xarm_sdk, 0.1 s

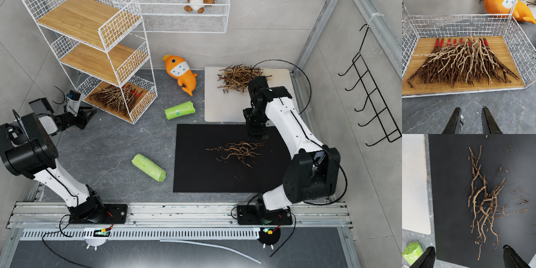R 280 -254 158, 17 0 -99, -98 -11 -17, 69. L 402 392 101, 75 -49 -45, -54 -84 2, 23. Camera -173 -47 891, 51 -2 -86, 0 -100 3
right.set_servo_cartesian([280.2, -254.1, 158.5, -170.4, -0.9, -83.8])
right.set_gripper_position(673)
left.set_servo_cartesian([401.6, 391.6, 101.3, 177.6, -63.3, -30.5])
left.set_gripper_position(222)

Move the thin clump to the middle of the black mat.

right.set_servo_cartesian([272.5, -254.8, 159.5, -171.6, -0.6, -83.8])
right.set_gripper_position(687)
left.set_servo_cartesian([401.6, 391.5, 101.4, 177.6, -63.4, -30.6])
left.set_gripper_position(228)
